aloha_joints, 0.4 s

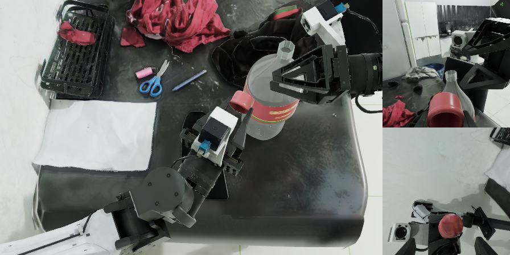R joints 12 84 83 -28 -78 44, 290 -76 383, -3 99 -10, 30 -8 -95, 60. L joints -65 72 49 32 -34 11, 254 -12 357, 85 -51 12, -50 -86 -12, 34. Camera -13 18 870, 42 7 -91, 3 -100 -7
[-1.133, 1.257, 0.849, 0.550, -0.591, 0.192, 0.36, 0.217, 1.461, 1.456, -0.492, -1.362, 0.774, 0.64]

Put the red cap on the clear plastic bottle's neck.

[-1.097, 1.332, 0.812, 0.856, -0.532, 0.270, 0.31, 0.217, 1.468, 1.469, -0.511, -1.369, 0.764, 0.63]
